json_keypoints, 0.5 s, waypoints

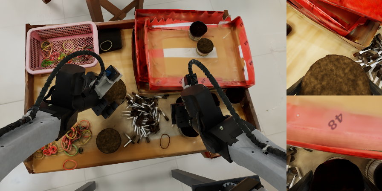R 278 -182 31, 49 1 -87, 3 -100 0, 74. L 355 42 33, 38 -61 -69, -85 -53 2, 92. Camera 151 4 655, 27 -9 -96, -13 -99 6
{"right": {"points": [219.0, -183.4, 135.8, 276.4, -135.1, 31.0, 279.2, -228.8, 31.3]}, "left": {"points": [310.3, 116.2, 115.8, 307.8, 12.5, 33.4, 402.7, 72.4, 31.6]}}

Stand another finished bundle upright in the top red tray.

{"right": {"points": [219.7, -183.3, 136.5, 277.4, -155.1, 31.5, 278.8, -209.2, 31.7]}, "left": {"points": [310.2, 116.2, 115.7, 324.7, 22.9, 33.2, 386.3, 61.8, 32.2]}}
